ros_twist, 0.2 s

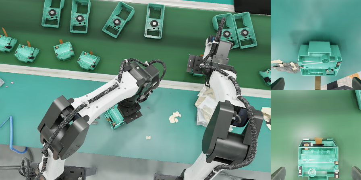R 487 -297 67, 55 -4 -83, -6 -100 0, 94. L 259 19 78, -15 24 -96, -80 -60 -2, 94. Camera 66 -42 865, 33 2 -94, 9 -100 1

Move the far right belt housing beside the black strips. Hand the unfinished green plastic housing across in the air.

right_twist: {linear: {x: 0.000, y: 0.000, z: 0.000}, angular: {x: 0.00, y: 0.00, z: 0.00}}
right_gripper: {position: 0.094}
left_twist: {linear: {x: -0.002, y: -0.003, z: 0.002}, angular: {x: 0.01, y: -0.02, z: -0.02}}
left_gripper: {position: 0.094}
